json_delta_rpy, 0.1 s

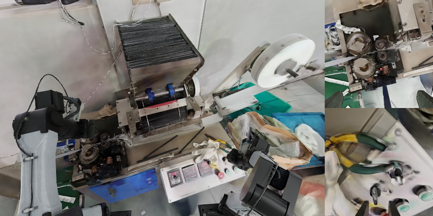R 238 -363 23, 46 13 -88, -47 -80 -37, 27. L 277 302 313, 45 1 -89, 1 -100 0, 92. Camera -73 -6 832, 65 -2 -76, -6 -100 -3

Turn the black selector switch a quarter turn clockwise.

{"right": {"position": {"x": 0.6, "y": 1.7, "z": -3.0}, "rotation": {"roll": -0.1, "pitch": 0.0, "yaw": 0.3}, "grip": 0.30}}
